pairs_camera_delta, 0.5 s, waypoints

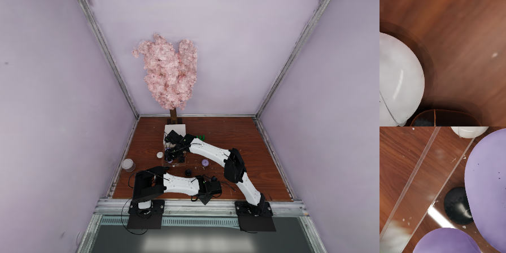R -129 202 805, -51 56 65, 73 -12 67, 43. L 79 411 773, 13 54 83, 67 57 -47, 58. Camera 876, -1 -64 -77

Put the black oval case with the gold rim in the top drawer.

R: position x=+30 y=-40 z=-32 rotation rx=+10.0 ry=-3.3 rz=+2.0 grip=+3 | L: rotation rx=+0.0 ry=+0.1 rz=+0.0 grip=-26
